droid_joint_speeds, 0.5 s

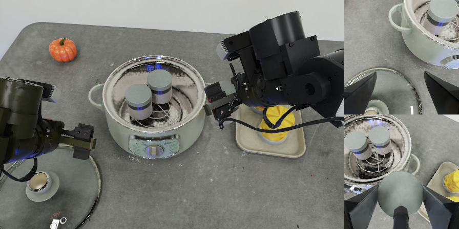R joints 30 101 93 -40 -2 -4, 426 -64 207, 53 35 -77, 55 -84 0, 61. L joints -13 74 54 -31 -4 -4, 345 233 149, 60 -8 -80, -13 -99 0, 70. Camera 73 6 605, 60 6 -80, 9 -100 0

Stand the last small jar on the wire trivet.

[0.14, 0.48, 0.70, -0.23, -0.07, -0.08, 0.77, 0.16, -0.34, -0.38, 0.07, 0.02, 0.01, 0.19]
